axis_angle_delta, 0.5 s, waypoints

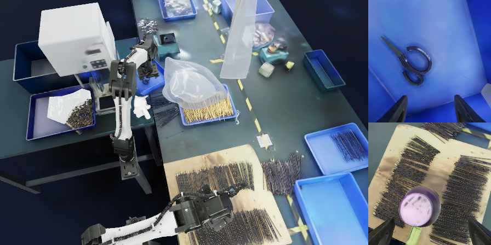R 324 -138 211, 51 21 -83, 36 -93 -1, 93. L 177 618 53, 2 19 -98, 100 3 2, 60. Camera 173 -254 1087, 11 47 -88, 97 -23 0

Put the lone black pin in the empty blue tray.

right position: -4.9 -7.1 8.2; rotation: -0.08 0.23 -0.97 17.0; gripper: 9.4
left position: -0.9 -16.5 4.3; rotation: -0.18 0.11 -0.98 20.5; gripper: 6.0
